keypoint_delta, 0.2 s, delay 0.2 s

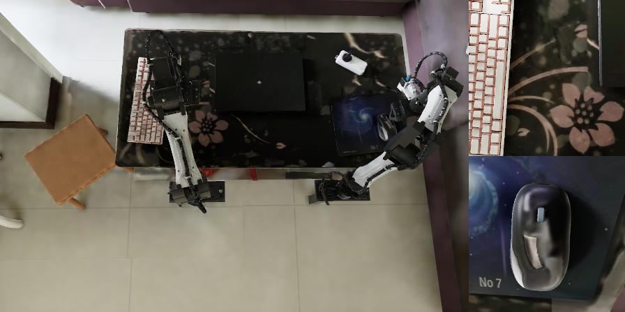R 678 1165 422, 0 100 -1, 97 0 23, 94. L -132 987 425, 0 87 48, 100 0 0, 94. Camera 1299, 4 98 22, 100 -4 0

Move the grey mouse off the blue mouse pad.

R494561483497498506500500492
